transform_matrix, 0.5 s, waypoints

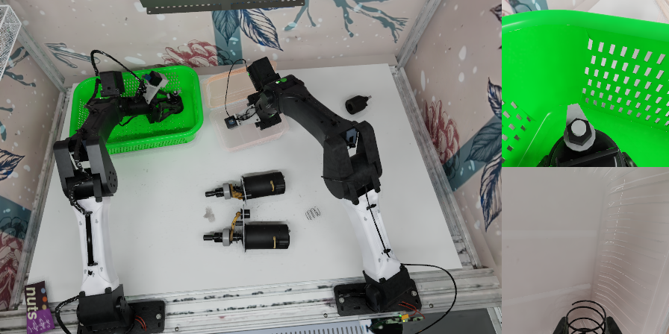R 527 -62 49, 37 20 -91, 85 33 42, 26. L 616 199 36, 37 -82 -44, -91 -41 2, 50. Camera -43 -7 847, 45 -3 -89, -8 -100 -1
right matrix: -0.380 0.847 0.372 0.527 0.924 0.327 0.201 -0.062 0.049 0.420 -0.906 0.049; gripper: 0.026
left matrix: 0.197 -0.910 0.365 0.616 -0.389 -0.415 -0.823 0.199 0.900 0.020 -0.436 0.036; gripper: 0.050

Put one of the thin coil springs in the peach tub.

right matrix: -0.376 0.847 0.376 0.528 0.925 0.323 0.199 -0.064 0.048 0.423 -0.905 0.050; gripper: 0.000
left matrix: 0.198 -0.912 0.360 0.615 -0.389 -0.410 -0.825 0.197 0.900 0.023 -0.436 0.036; gripper: 0.015
